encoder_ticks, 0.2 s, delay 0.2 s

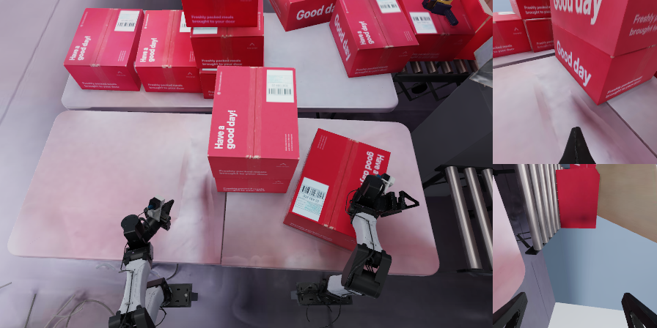R joints -21 92 52 10 73 -60, 280 -591 230, -11 -98 -14, -5 -14 99, 94. L joints 14 58 22 13 42 14, 317 272 190, 83 -48 -28, -50 -87 1, 0. Camera -17 0 1248, 42 -1 -91, -1 -100 1
1805,3089,2645,2160,2882,1363,94,2208,2702,2304,2199,2528,2208,0

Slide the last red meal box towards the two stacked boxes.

1801,3057,2649,2094,2854,1347,94,2208,2702,2304,2199,2528,2208,0
